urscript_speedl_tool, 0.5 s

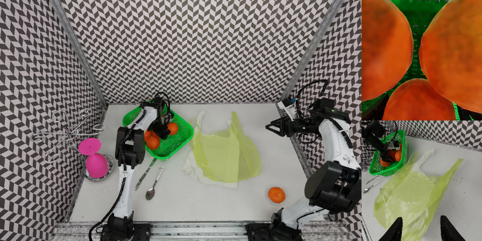R 380 643 486, -67 58 47, 72 35 60, 48. L -133 870 606, 2 99 11, 74 6 -67, 89. Camera 903, -1 78 63, 100 1 0

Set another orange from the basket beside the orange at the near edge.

speedl(in_tool([0.000, 0.000, 0.000, 0.00, 0.00, 0.00]), a=5) # right
rq_move(127) # right
speedl(in_tool([0.000, 0.002, -0.001, -0.01, 0.00, 0.00]), a=5) # left
rq_move(56) # left
